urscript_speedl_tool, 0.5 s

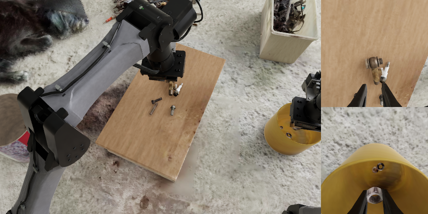R 375 627 268, 2 100 8, 97 0 -26, 24. L 16 549 373, 17 97 18, 98 -14 -17, 24. Camera 723, -1 89 46, 100 1 0

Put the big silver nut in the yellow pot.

speedl(in_tool([-0.001, -0.001, 0.024, 0.00, 0.00, 0.00]), a=5) # right
rq_move(202) # right
speedl(in_tool([-0.001, 0.009, 0.014, 0.00, -0.02, -0.01]), a=5) # left
rq_move(187) # left
